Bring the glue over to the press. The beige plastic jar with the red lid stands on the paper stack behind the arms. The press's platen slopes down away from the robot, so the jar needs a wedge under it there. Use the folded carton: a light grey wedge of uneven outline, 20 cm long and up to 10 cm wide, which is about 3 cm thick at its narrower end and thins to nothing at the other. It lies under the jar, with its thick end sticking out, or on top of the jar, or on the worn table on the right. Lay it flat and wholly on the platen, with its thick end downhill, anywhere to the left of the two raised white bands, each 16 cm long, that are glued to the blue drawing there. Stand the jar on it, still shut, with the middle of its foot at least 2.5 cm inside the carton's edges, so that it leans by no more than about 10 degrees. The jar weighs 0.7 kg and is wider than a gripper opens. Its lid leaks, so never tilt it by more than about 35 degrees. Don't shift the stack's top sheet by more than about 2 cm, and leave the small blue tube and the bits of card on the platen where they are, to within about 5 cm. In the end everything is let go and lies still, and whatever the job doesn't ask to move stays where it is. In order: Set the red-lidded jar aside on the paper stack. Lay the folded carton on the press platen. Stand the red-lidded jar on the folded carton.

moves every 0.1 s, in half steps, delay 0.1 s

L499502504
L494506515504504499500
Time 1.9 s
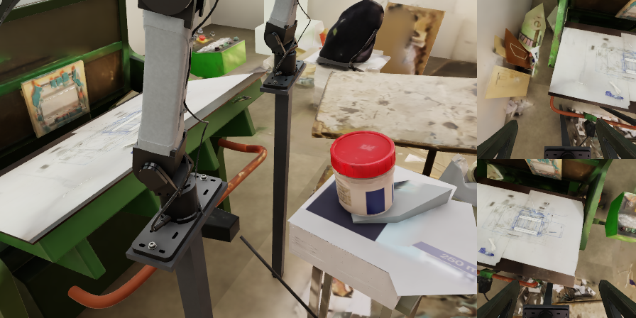C535 R464538551456588518535498594092 L400537386455588517537501593093

L490514534508508499500
L483522558514512500500
L482532586522518496500
L486542608529522493500
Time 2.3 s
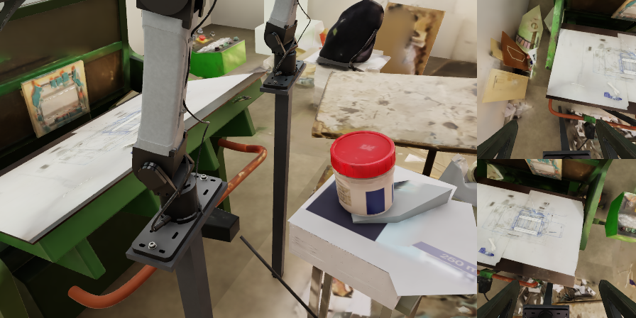C535 R464538551456588518535498594092 L398540392456587522542498591093

L493548627533526488500
L508554645538528483500
L527560658539532481500
L548566666542536475500
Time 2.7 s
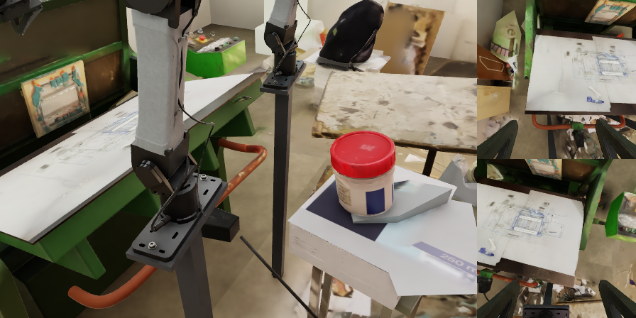C535 R464538551456588518535498594092 L396549413463583542555483582093

L573570670541538469500
L600574670540542463500
L627576663539546457500
L653576651537548453500
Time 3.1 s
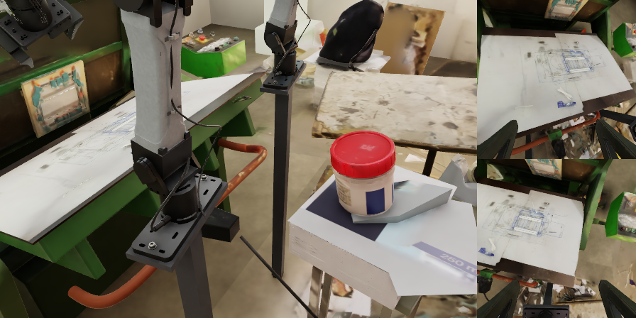C535 R464538551456588518535498594092 L408562441486576564569461561093

L681576632534550448500
L702574606527554443500
L720572576520556438500
L729566546514558437500
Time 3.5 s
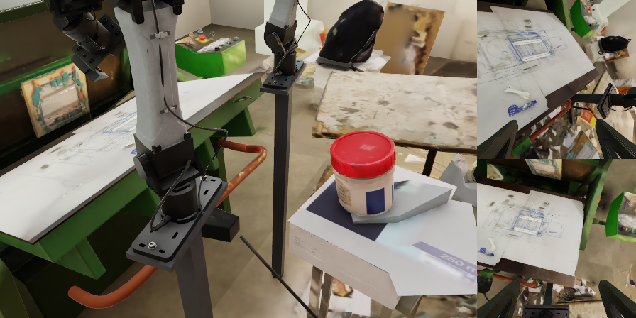C535 R464538551456588518535498594092 L437577461522564574571438532093

L735560513509560436500
L734552479503560437500
L726546445496562438500
L711538418488562441500
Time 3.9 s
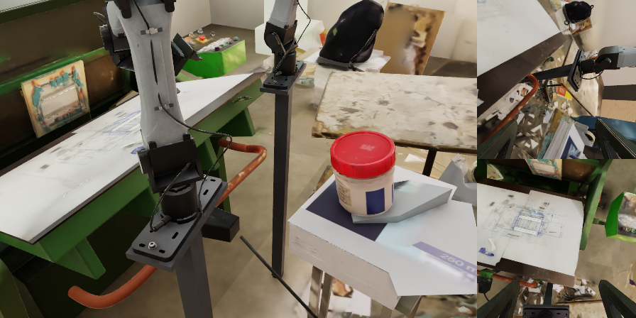C535 R464538551456588518535498594092 L474588461561548563558419507093

L693530396484562444500
L672520380481562448500
L650514365478560453500
L624506359477558457500
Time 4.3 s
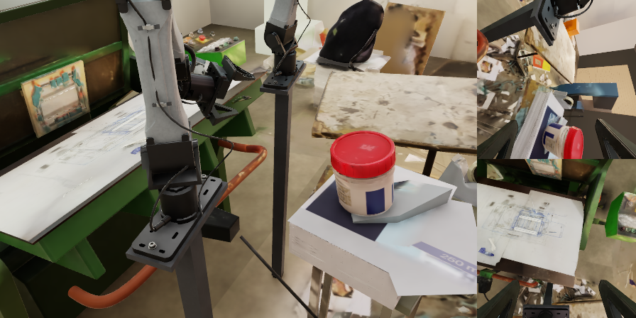C535 R464538551456588518535498594092 L504595444587534536538408497093

L602500359477556461500
L580496363476552466500
L563492372477548471500
L546488387480542475500
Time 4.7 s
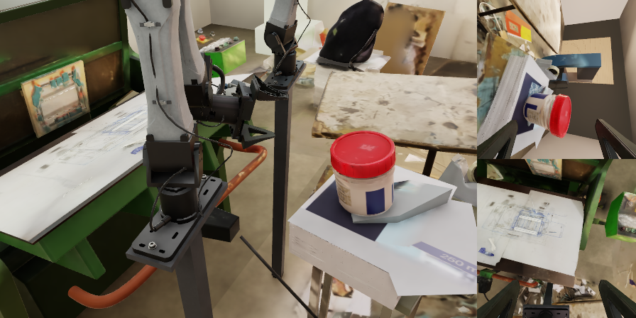C535 R464538551456588518535498594092 L518596423597522509523403498093

L533486405484536480500
L522488425485528484500
L514488449492520487500
L507488470494514489500
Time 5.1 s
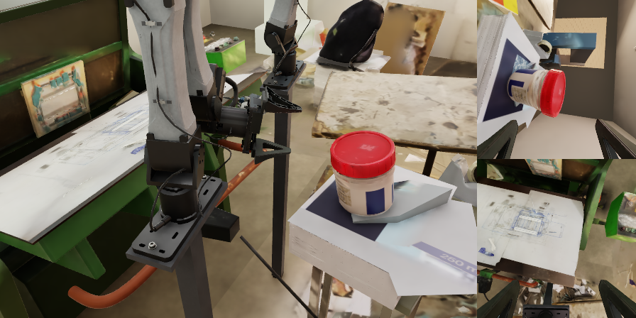C535 R464538551456588518535498594092 L522596411599516495516401501093

L505490481495510493500
L504490485497508494500
L504490487499508494500
L504490487499508494500
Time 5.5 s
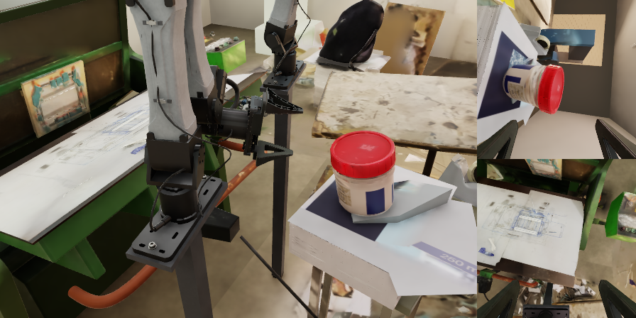C535 R464538551456588518535498594092 L522596411599515494515401503093

L504490487499508494500
L503492491499506494500
L501494496
L501498496
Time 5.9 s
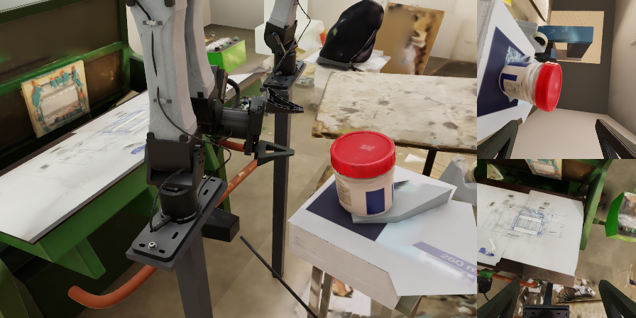C535 R464538551456588518535498594092 L523594409599512491513401502093

L500500498
hold
hold
hold
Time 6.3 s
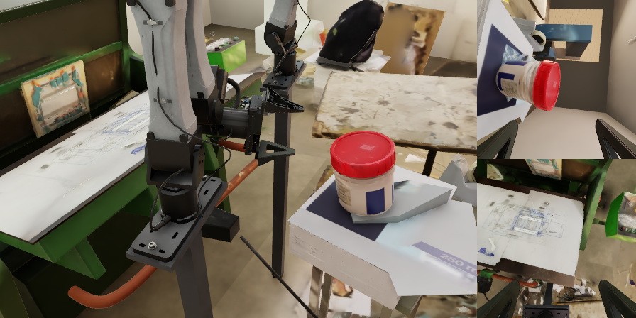C535 R464538551456588518535498594092 L523594409599512490512401503093

L510516496500504502494
L521528490502508502494
L531536489504510501491
L530542487498510502494
L530546487493508505491
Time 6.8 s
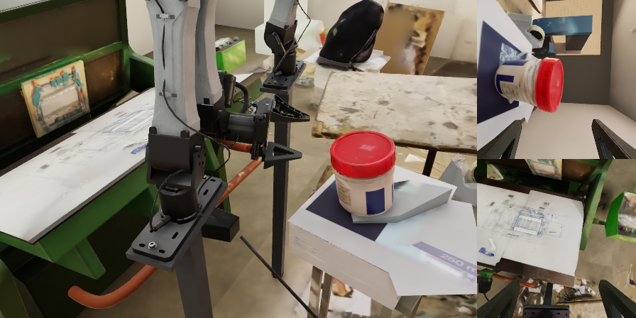C535 R464538551456588518535498594092 L527599406598510482510401496082

L531546491495506507493
L537536502499504506490
L541526513501502506493
L532516521
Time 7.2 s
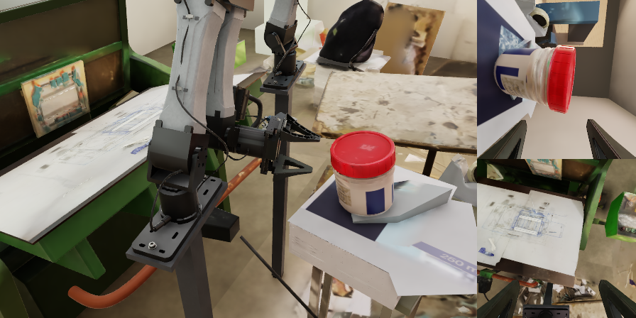C535 R464538551456588518535498594092 L532605402596511474511401498069

L530506521503496504494
L532500519504498501494
L531500517
L527500518502498502495
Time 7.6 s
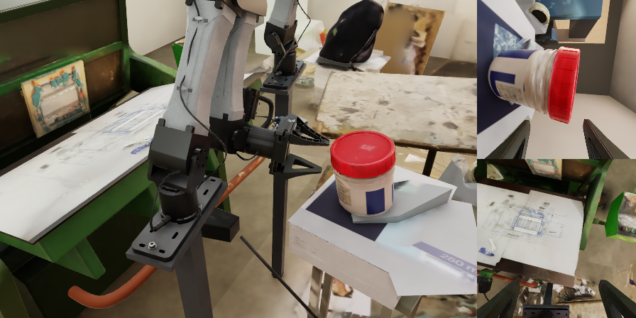C535 R464538551456588518535498594092 L536605402595512471511401497064

L525500518503496504495
L526498520504496501500
L524496520506496501500
L524494520506496501500
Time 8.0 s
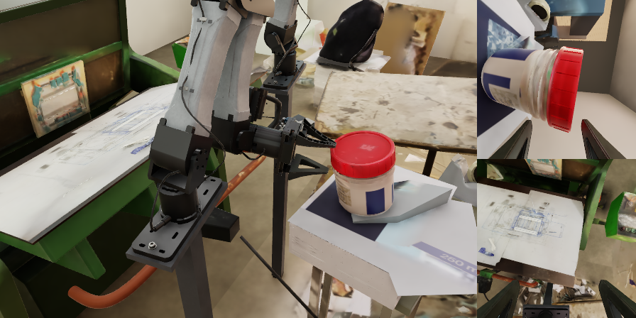C535 R464538551456588518535498594092 L539605402594512469512401498059

L524494520506496499500
L520492521508496499500
L516492522508494499500
L512494520508494499500
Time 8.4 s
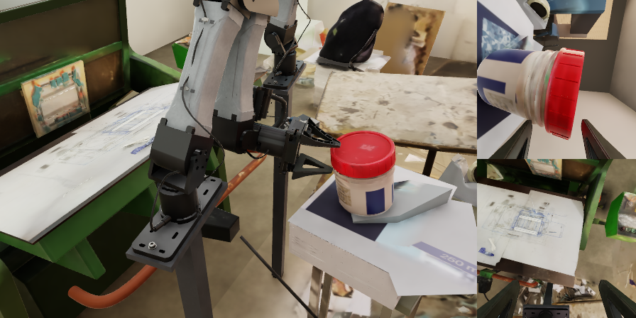C535 R464538551456588518535498594092 L540605401594512468513401498059

L512494520508494499500
L512494520508494499500
L512494520508494499500
L512494520508494499500
L511494518508494499500
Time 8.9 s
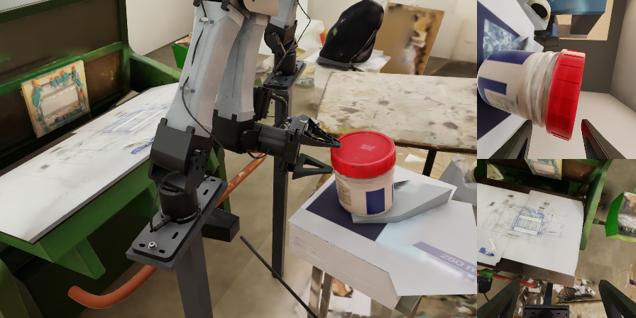C535 R464538551456588518535498594092 L540605402594513468513401499059

L509494515508496499500
L508494513508496499500
L506494509506498497500
L503496504
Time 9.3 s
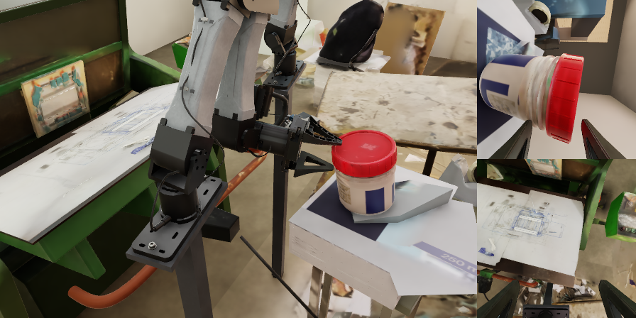C535 R464538551456588518535498594092 L541605404595514472513401497059

L500496498
L497498494
L497498494
L497498494
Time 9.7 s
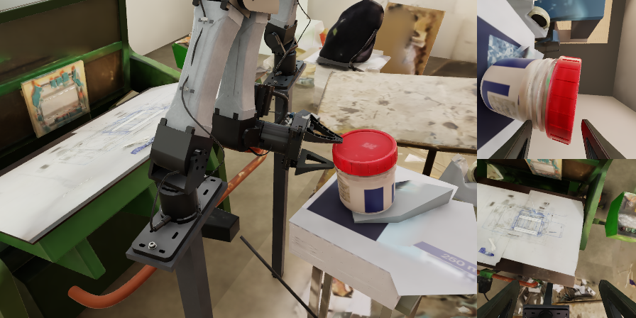C535 R464538551456588518535498594092 L542605405595514472513401495059

L497498494
L497498494
L499498494
L499498494
L497500494
L497502494
L497502494
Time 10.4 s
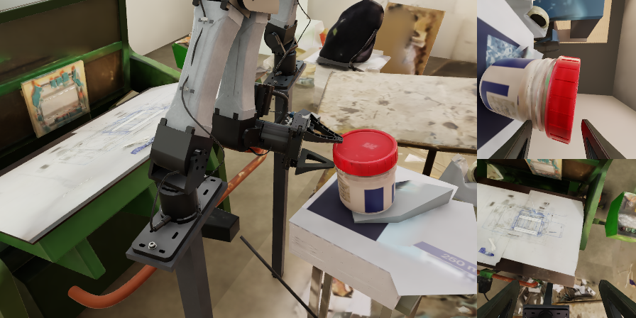C535 R464538551456588518535498594092 L542605405595513472512401495059

L497502494498502500460
L497502496498502500460
L497502496498500502473
L499502496498500502480
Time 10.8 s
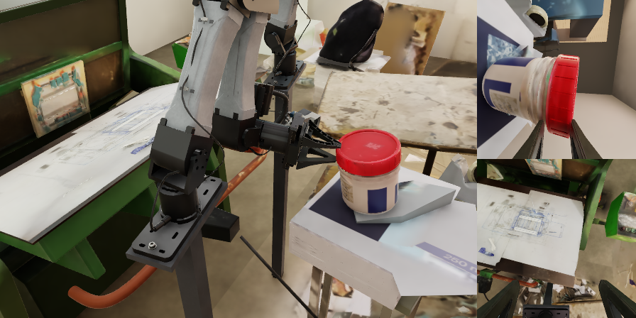C535 R464538551456588518535498594092 L542604405595513471512401495032

L499502496498500502480
L499502496498500502480
L499496496
L499490496
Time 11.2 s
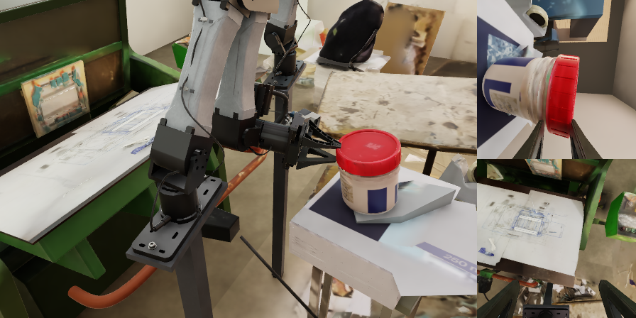C535 R464538551456588518535498594092 L542604405595513471512401494032

L497478496
L497468496
L497454496
L497442496505502493490
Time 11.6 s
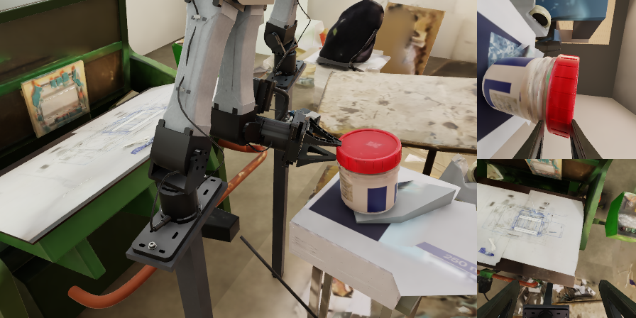C535 R464538551456588518535498594092 L542603405595517472517401500031

L499446496509504490490
L501458496510506488490
L499472494507506491490
L499478494505506493490
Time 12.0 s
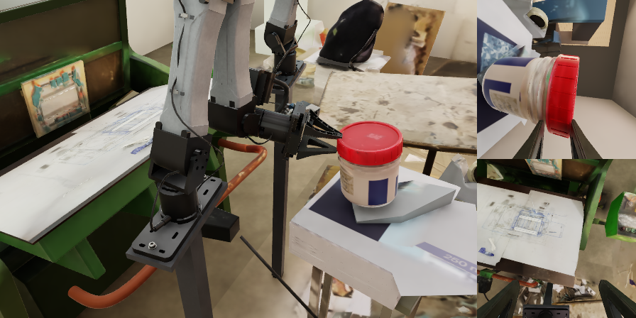C535 R464538551456588518535498594092 L542599405595516473516401499031

L499476494507506491490
L499476496509506490490
L501476496509506490490
L499482494505506493490
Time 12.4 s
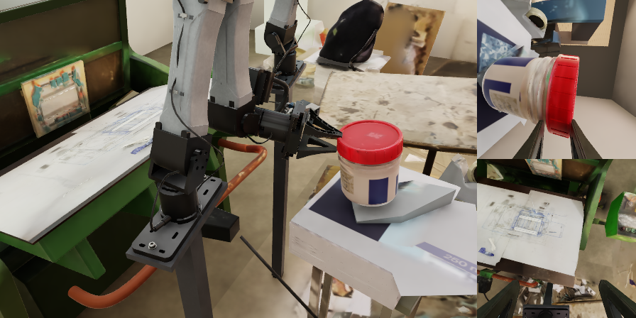C535 R464538551456588518535498594092 L542598405595515473515401497031

L499488496501506496490
L499494496
hold
hold
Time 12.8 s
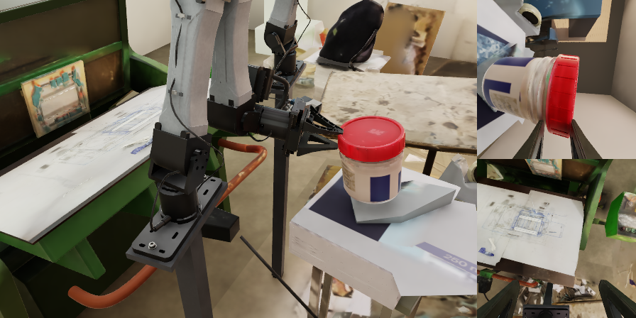C535 R464538551456588518535498594092 L541596404595513470513401496031

L501502504
L501502504
L501502504
L501500504
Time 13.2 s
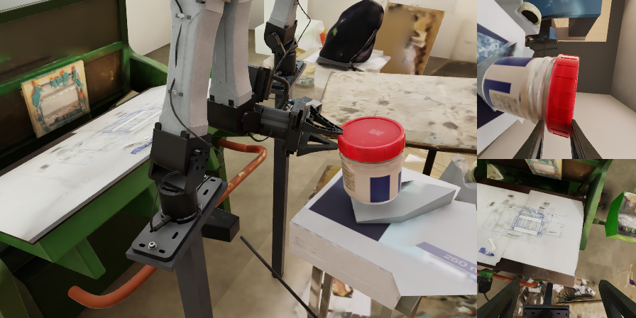C535 R464538551456588518535498594092 L541596404595513470513401496031

L501500504
L501500504
L503498504
L503498504
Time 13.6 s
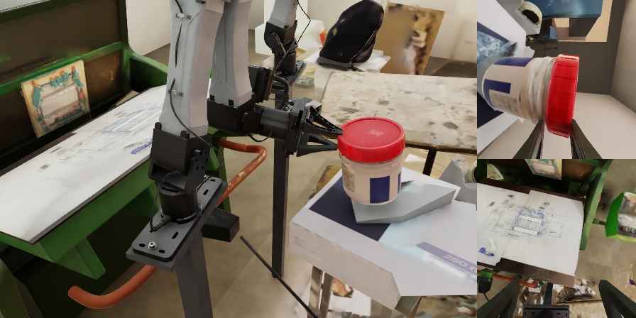C535 R464538551456588518535498594092 L541596403594513470513401497031

L509498490502504500490
L514496477502508500490
L523494458502514502490
L527492443501518504490
L529496430501522504490
L528500424503524504490
